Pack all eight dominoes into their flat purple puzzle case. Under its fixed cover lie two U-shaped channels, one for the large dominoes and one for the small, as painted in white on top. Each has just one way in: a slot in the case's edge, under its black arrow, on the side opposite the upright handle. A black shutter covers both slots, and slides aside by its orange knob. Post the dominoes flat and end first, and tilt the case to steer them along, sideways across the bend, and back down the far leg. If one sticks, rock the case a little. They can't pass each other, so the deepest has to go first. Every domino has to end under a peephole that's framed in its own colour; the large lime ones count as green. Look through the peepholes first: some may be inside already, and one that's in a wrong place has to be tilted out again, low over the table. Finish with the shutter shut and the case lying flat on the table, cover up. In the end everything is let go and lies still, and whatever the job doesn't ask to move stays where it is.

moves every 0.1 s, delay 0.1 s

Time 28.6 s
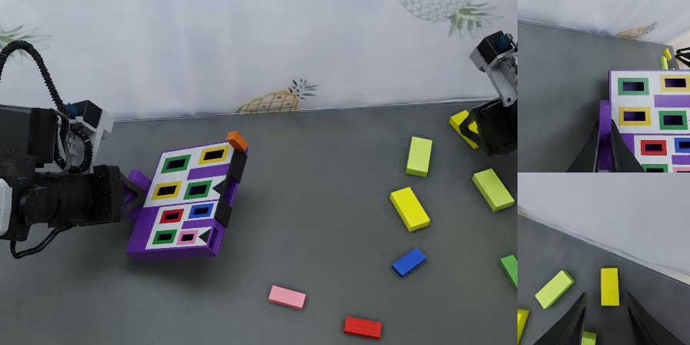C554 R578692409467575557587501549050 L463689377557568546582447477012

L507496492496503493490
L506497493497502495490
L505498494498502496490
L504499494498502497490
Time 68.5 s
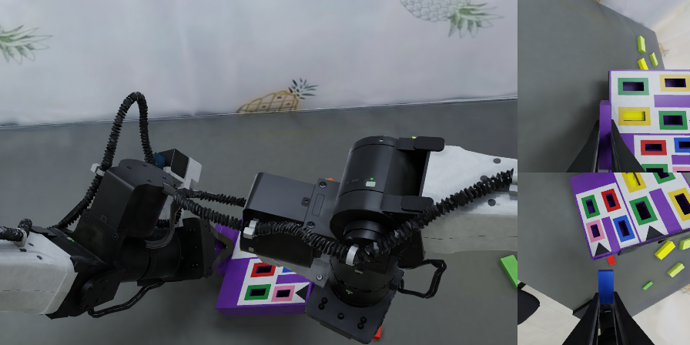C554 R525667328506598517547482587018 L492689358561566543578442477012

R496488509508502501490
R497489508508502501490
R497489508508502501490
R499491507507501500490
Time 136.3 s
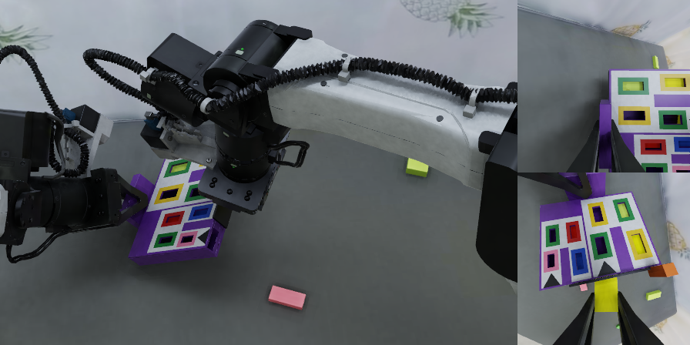C554 R497670365497598519534483593028 L464689375562566543578441478012

R496507502490490502490 L501499502
R496507502491491502490
R498506503491492502490
R500505503492493501490
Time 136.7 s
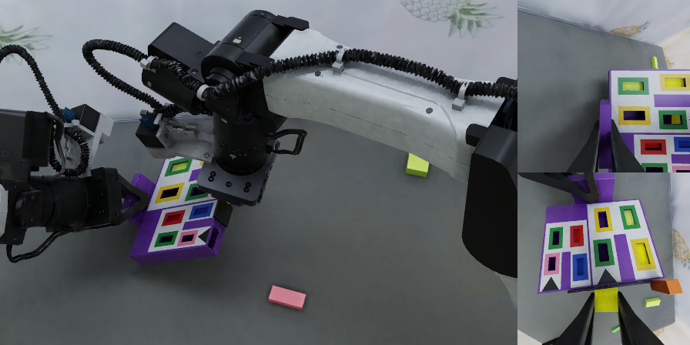C554 R495671366495599515529487595028 L464689375562565543578441478012

R501504501493494501490
R502504500495496501490
R502504499495497501490
R502504499496497501490
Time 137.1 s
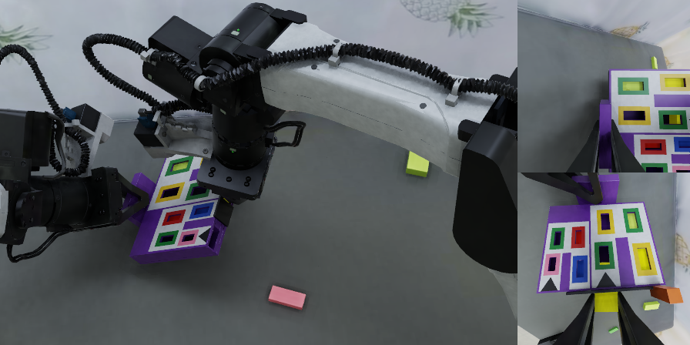C554 R495671367495599512526489596028 L465689375562565543578441478012

R501504499496498501490
R501504500496498501490
R501503500496498501490
R501503500496498501490
R501504499496498501490
R501504499496498501490
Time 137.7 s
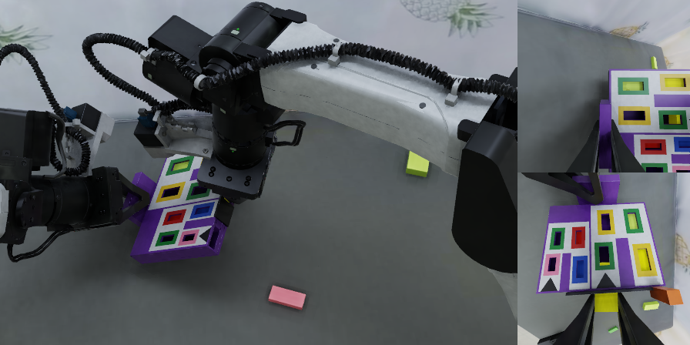C554 R495671367495599512526489596028 L465688375562565544578441478012

R501504499496498501490
R501504499496498501490 L498501500
R501504499496498501490
R501504499496498501490
R501504499496498501490
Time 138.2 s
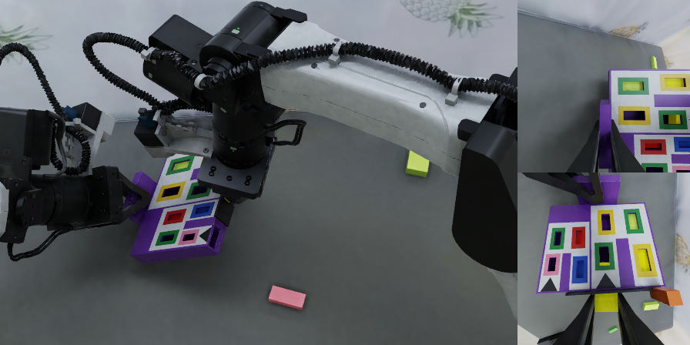C554 R495671367494599511525490596028 L465688375562565543578441478012

R501504499497498501490
R501503498
R501503499
R501503498
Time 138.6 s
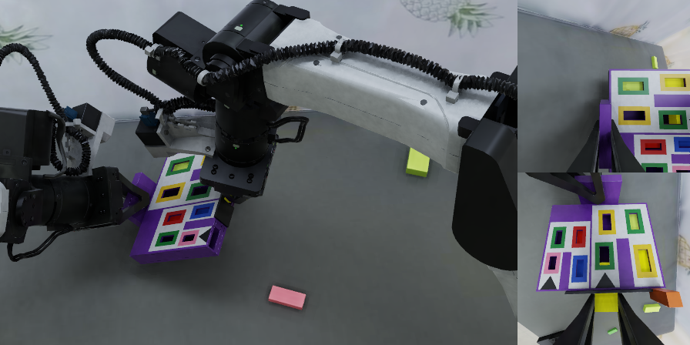C554 R495672367493599510524492597028 L465689375562566543578441478012

R501503498
R501503498
R501503498
R501503498
R501503498
R501503498
R501503499499500500514
R501503499499500500513
R501503499499500500511
R501503500
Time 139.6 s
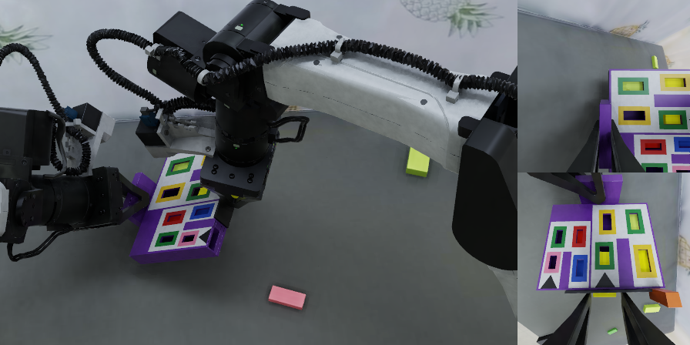C554 R495672367493599509524492597039 L465689375562566543578442477012

R501503500
R502503501
R506498499
R511494498
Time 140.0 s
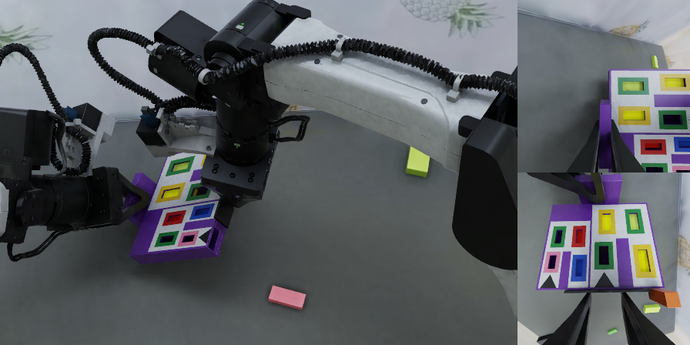C554 R496672367493599509524493597039 L465689375562566543578442477012

R524485497500502500500
R535477495501505501500
R542475499505511504500
R541473505509517507500
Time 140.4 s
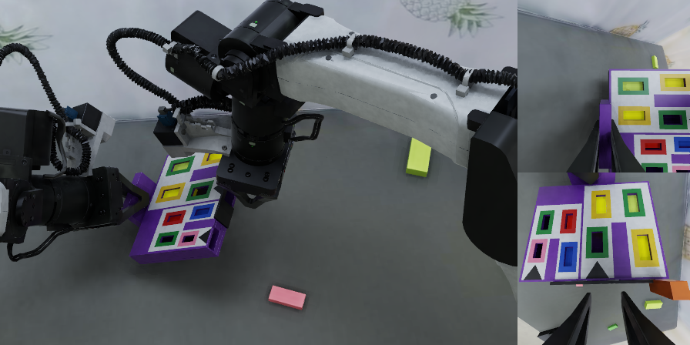C554 R506671367496600508529494595039 L465689375562566543578442477012

R535480512512521509500
R528490519514525510500
R525497522515527509500
R524497524516528509500
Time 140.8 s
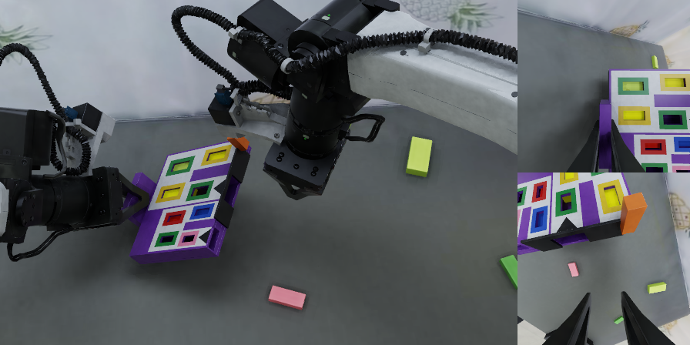C554 R516671369493599514549491587039 L465689375562566543578442477012

R524494526517528509500
R524491527519529510500
R526490528519529510505
R526491528519529510505
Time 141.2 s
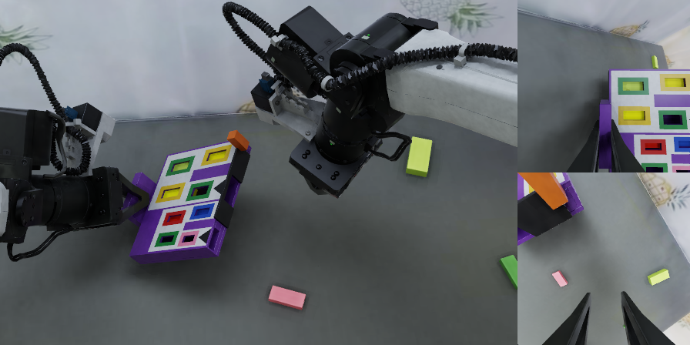C554 R525674374492596525569487571042 L465689375562566543578442477012

R526491529519530509500
R527491528519530509500
R527491528520530509500
R529491527520530509500
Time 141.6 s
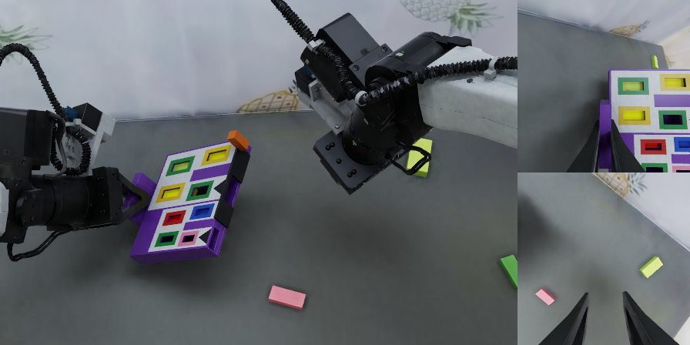C554 R533677380495593536585485550044 L465689375562566543578442477012

R529489528520530509500
R529489529520530509500
R529488529520530509505
R530489528521530509505
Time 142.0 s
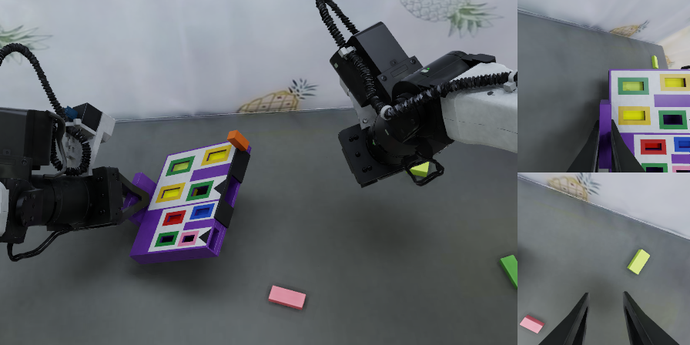C554 R541680385501589545596486525047 L465689375562566543578442477012

R530489527521530509500
R530488526521531509500
R530489527521530508500
R529492526521529508500
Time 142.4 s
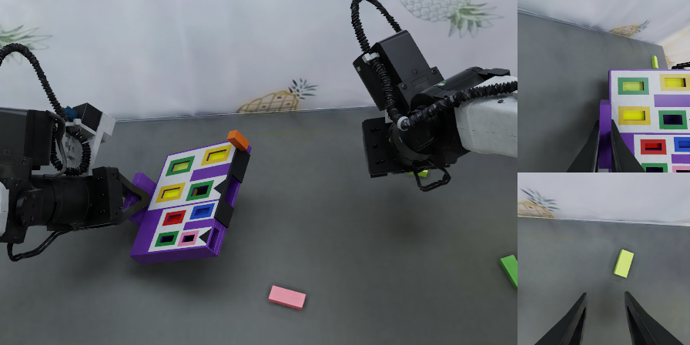C554 R549683391508584553600491499048 L465689375562566543578442477012

R527500522519526507500
R522505519516522505500
R517507516514518504500
R512508513511513502500
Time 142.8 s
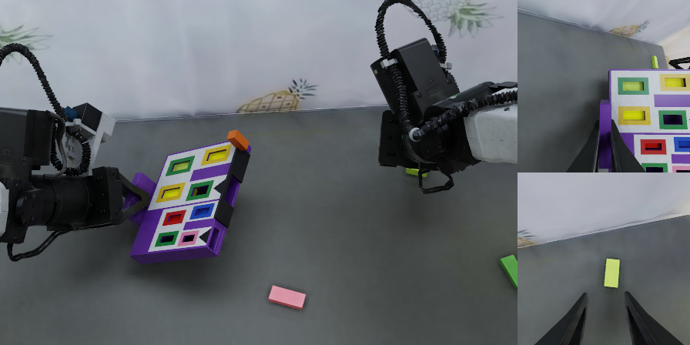C554 R554687395513580558598497482048 L465689375562566543578442477012

R510508509509510501500
R508505508509508500500
R508504507508507500500
R508504506507506499500
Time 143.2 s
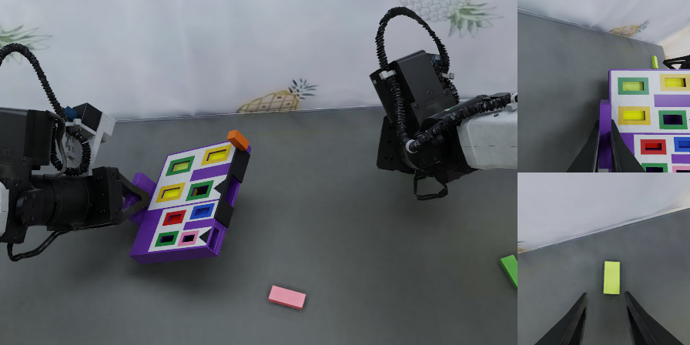C554 R554690395514579560598498480048 L465689375562566543578442477012

R508501506507506499500
R508502505507506499500
R508503504506506499500
R508503504506506499500
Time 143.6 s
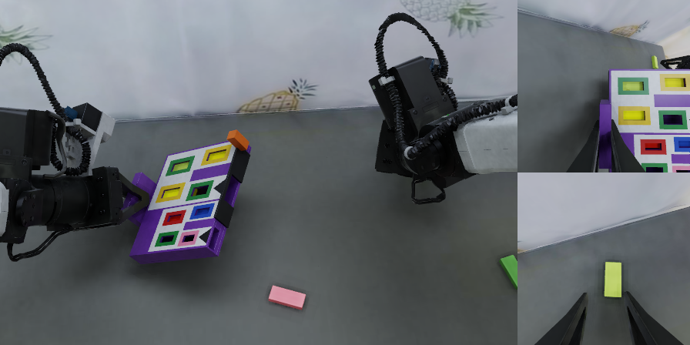C554 R554692396513579560598499480048 L465689375562566543578442477012

R508501504506506499500
R508498503506506499500
R508496503506506499500
R509496503506506498500
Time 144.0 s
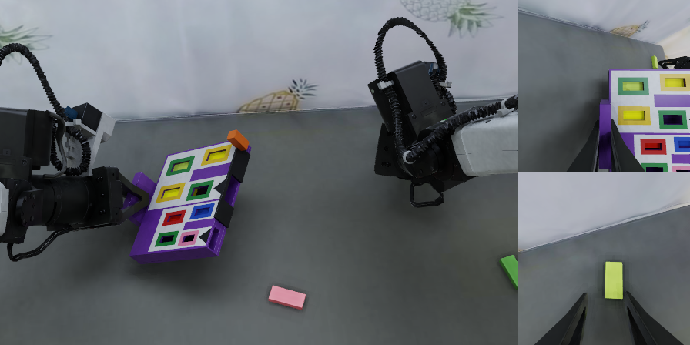C554 R554693396513579560598499480048 L465689375562566543578442477012

R509497503506506498500
R509497503505505498500
R508497502505505498500
R508497502505505498500
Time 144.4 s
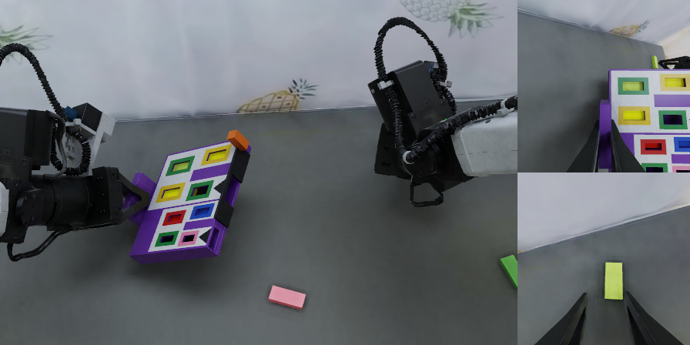C554 R554693396513578561598499479048 L465689375562566543578442477012

R508497502505505498500
R508497502505505498500
R508497502505505498500
R508497502505505498500
R507497502505505499500
R505496503504504500500
R502496502503502500500
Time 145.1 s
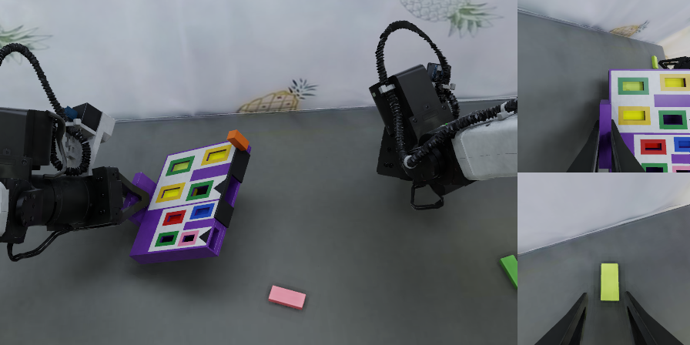C554 R556693396517576562597498476048 L465689375562566543578442477012

R501496502
R501497501
R501498501
R501498501
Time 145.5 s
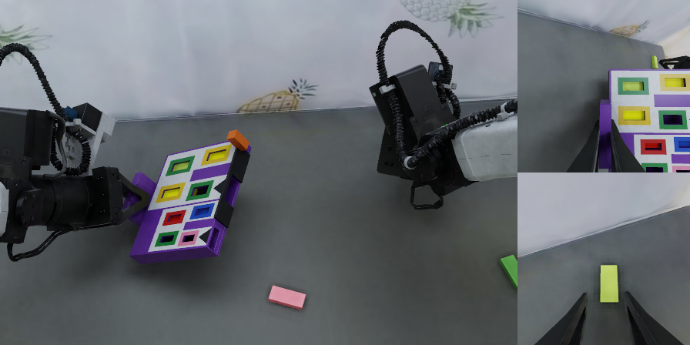C554 R556693397517576563597498476048 L465689375562566543578442477012

R501498500
R501498500
R501498500
R501498500
R501498500
R501498500
R502502500
R503506500
R504512500
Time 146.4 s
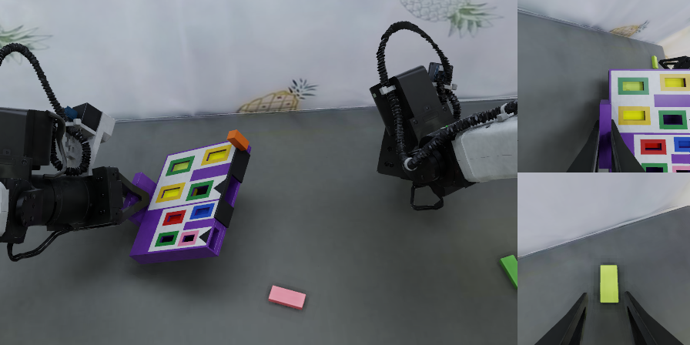C554 R556694396517575563597499475048 L465689375562566543578442477012

R504517502
R503517502
R501514502
R500509503501500501496
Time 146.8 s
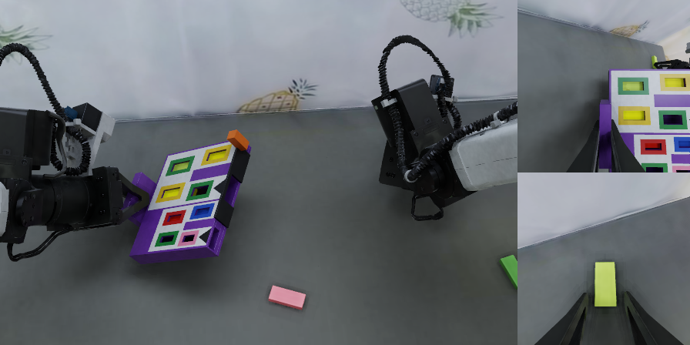C554 R557699396518576563597498475048 L465689375562566543578442477012

R499507504
R500505503501500500460
R500503501500500500460
R500501501500500500474
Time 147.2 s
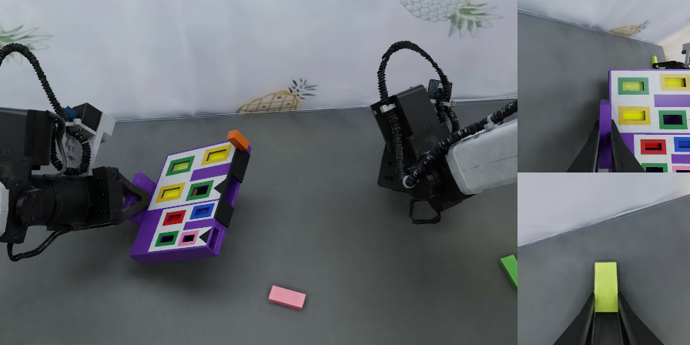C554 R557700397518575563597499474027 L465689375562566543578442477012

R500501500500500500473
R500501500500500500473
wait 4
R500495500
R500488500
R499471499500499500490
R498456498500498499490
R490438493499492498490
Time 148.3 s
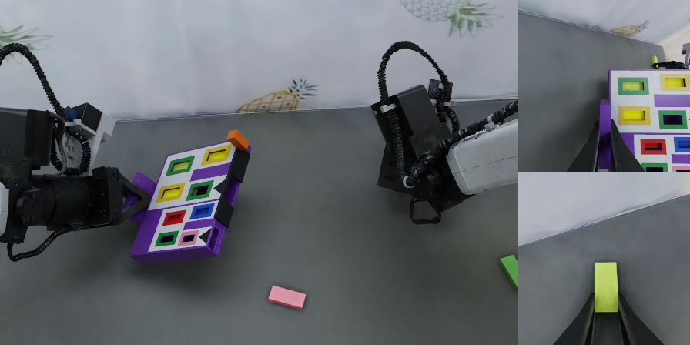C554 R558696396518576563597498475027 L465689375562566543578442477012

R481426490500485497490
R475436482498478494490
R469452474494473492490
R467470469492470490490
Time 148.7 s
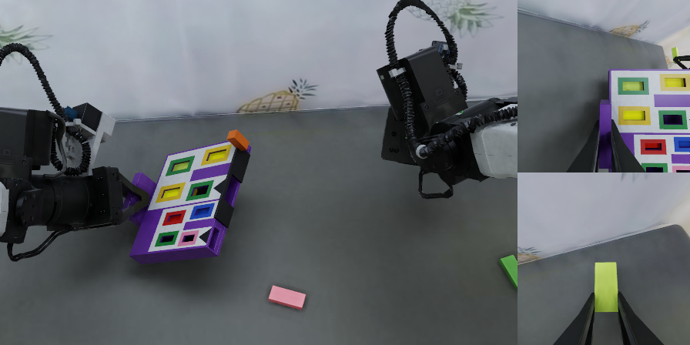C554 R552678393511573567599495490027 L465689375562566543578442477012

R467477468491469491490
R466477469493469492490
R465475471494468493490
R463473472495468494490
